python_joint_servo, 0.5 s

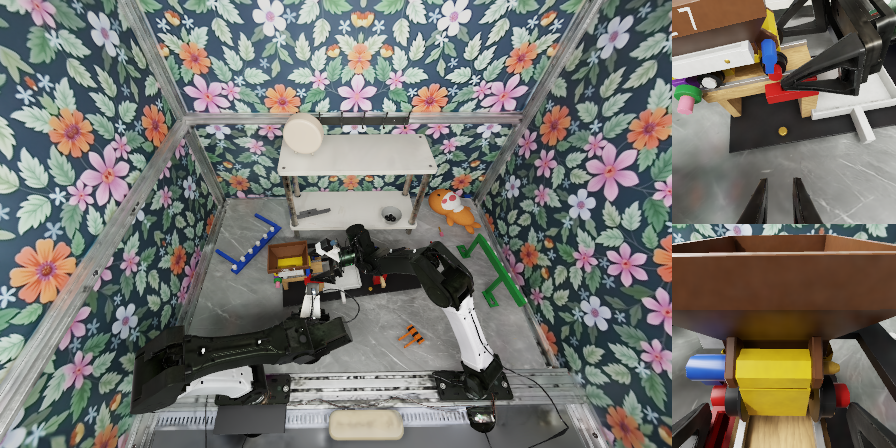R joints 39 132 82 25 -55 -21, 345 148 102, -12 96 -25, 99 13 -1, 94. L joints -71 65 35 -43 -50 -59, 190 153 128, 79 7 -61, -1 -99 -14, 19. Camera -125 84 908, 63 -1 -78, -2 -100 0
right.servo_j([0.684, 2.303, 1.427, 0.434, -0.967, -0.374])
right.gripper.move(0.094)
left.servo_j([-1.244, 1.136, 0.607, -0.744, -0.875, -1.027])
left.gripper.move(0.019)

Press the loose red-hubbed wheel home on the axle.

right.servo_j([0.693, 2.310, 1.449, 0.434, -0.968, -0.369])
right.gripper.move(0.095)
left.gripper.move(0.020)
